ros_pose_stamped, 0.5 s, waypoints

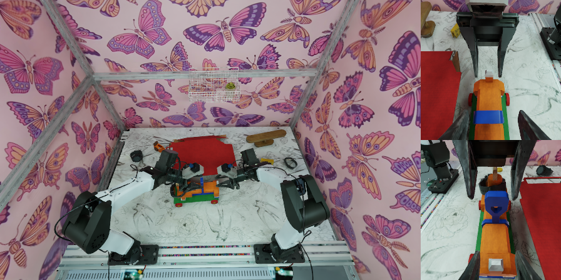R 274 -58 135, -8 92 -39, 100 9 1, 39. L 262 24 164, 4 -86 -51, -100 -5 1, 56. Camera -107 -27 906, 63 0 -77, -1 -100 -1
right_pose: {position: {x: 0.2742, y: -0.0580, z: 0.1346}, orientation: {x: -0.560, y: -0.618, z: -0.376, w: 0.405}}
right_gripper: {position: 0.0395}
left_pose: {position: {x: 0.2620, y: 0.0236, z: 0.1636}, orientation: {x: 0.633, y: -0.596, z: 0.354, w: 0.345}}
left_gripper: {position: 0.0564}

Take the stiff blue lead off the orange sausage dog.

right_pose: {position: {x: 0.2726, y: -0.0613, z: 0.1246}, orientation: {x: -0.576, y: -0.613, z: -0.362, w: 0.401}}
left_pose: {position: {x: 0.2664, y: 0.0250, z: 0.1545}, orientation: {x: 0.639, y: -0.596, z: 0.354, w: 0.333}}
left_gripper: {position: 0.0559}
